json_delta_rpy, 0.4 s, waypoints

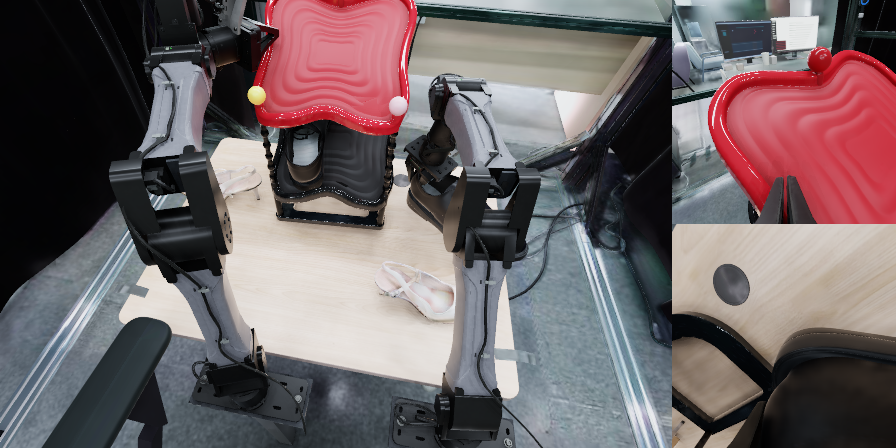R 478 -78 114, 11 17 -98, -61 -77 -20, 23. L 521 242 395, 85 -51 -14, -52 -85 -4, 4. Camera -121 0 700, 60 11 -79, 18 -98 0

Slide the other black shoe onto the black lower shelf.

{"right": {"position": {"x": 8.8, "y": -6.9, "z": 3.0}, "rotation": {"roll": 0.7, "pitch": -0.9, "yaw": -1.0}, "grip": 0.00}, "left": {"position": {"x": 5.5, "y": 3.2, "z": -19.6}, "rotation": {"roll": -1.0, "pitch": 2.8, "yaw": 0.5}}}
